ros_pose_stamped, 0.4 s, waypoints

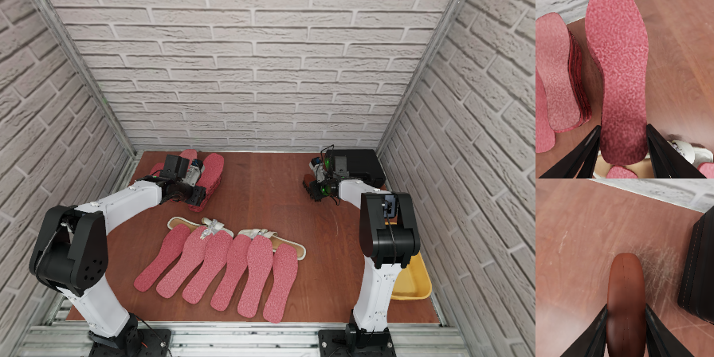R 511 -252 50, 57 23 -79, 37 -93 0, 43. L 448 200 95, 53 -12 -84, -34 -94 -8, 56. Camera -52 -57 802, 63 -1 -78, 0 -100 1
right_pose: {position: {x: 0.5111, y: -0.2524, z: 0.0505}, orientation: {x: -0.929, y: -0.177, z: -0.320, w: 0.061}}
right_gripper: {position: 0.0426}
left_pose: {position: {x: 0.4479, y: 0.1998, z: 0.0952}, orientation: {x: 0.944, y: -0.176, z: 0.280, w: 0.009}}
left_gripper: {position: 0.0560}

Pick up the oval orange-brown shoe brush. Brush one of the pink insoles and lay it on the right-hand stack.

right_pose: {position: {x: 0.5111, y: -0.2524, z: 0.0505}, orientation: {x: -0.929, y: -0.177, z: -0.320, w: 0.062}}
right_gripper: {position: 0.0283}
left_pose: {position: {x: 0.4541, y: 0.2059, z: 0.0789}, orientation: {x: 0.947, y: -0.168, z: 0.274, w: 0.007}}
left_gripper: {position: 0.0454}
